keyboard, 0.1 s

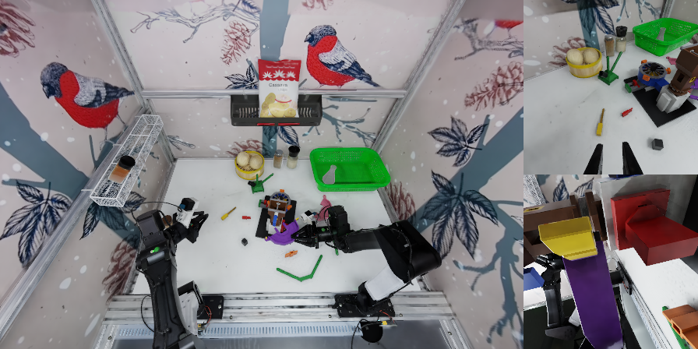R 135 799 349, -98 18 -6, 19 97 -16, 16. L -206 673 375, 53 37 76, 82 1 -57, 16. Camera 901, 0 76 65, 100 -1 0

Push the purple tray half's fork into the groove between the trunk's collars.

R> x16
